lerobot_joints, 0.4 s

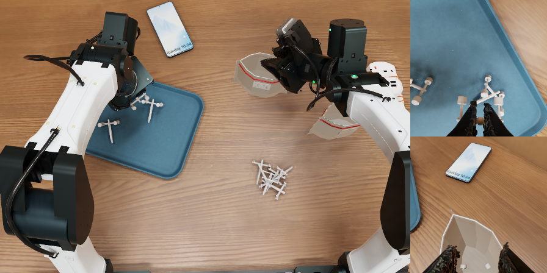R joints 4 104 66 -5 -35 -27, 460 -117 149, 56 61 -56, 73 -69 -1, 28. L joints -9 108 84 -50 -2 -46, 410 191 107, 26 -1 -97, 57 -80 16, 4. Camera 30 40 900, 32 -1 -95, -3 -100 0
{"right_j1.pos": 4.0, "right_j2.pos": 103.7, "right_j3.pos": 66.1, "right_j4.pos": -4.8, "right_j5.pos": -34.6, "right_j6.pos": -26.9, "right_grip.pos": 33, "left_j1.pos": -9.4, "left_j2.pos": 108.3, "left_j3.pos": 83.7, "left_j4.pos": -49.9, "left_j5.pos": -1.9, "left_j6.pos": -45.6, "left_grip.pos": 5}

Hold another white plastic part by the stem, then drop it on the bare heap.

{"right_j1.pos": 4.0, "right_j2.pos": 103.7, "right_j3.pos": 66.1, "right_j4.pos": -4.8, "right_j5.pos": -34.6, "right_j6.pos": -26.9, "right_grip.pos": 32, "left_j1.pos": -14.2, "left_j2.pos": 110.8, "left_j3.pos": 90.8, "left_j4.pos": -57.1, "left_j5.pos": 8.3, "left_j6.pos": -56.3, "left_grip.pos": 0}
